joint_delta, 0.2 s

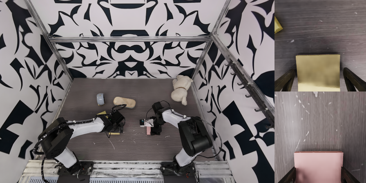R joints 19 94 49 -40 -17 -68, 243 -163 23, -1 30 -95, 100 -1 -1, 75. L joints -47 96 50 -30 -13 -44, 248 101 20, 32 -1 -95, -1 -100 1, 89. Camera -118 -66 901, 62 1 -78, 1 -100 0

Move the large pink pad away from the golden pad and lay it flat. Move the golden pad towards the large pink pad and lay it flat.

R494506494516481490514 L499485503478489502501
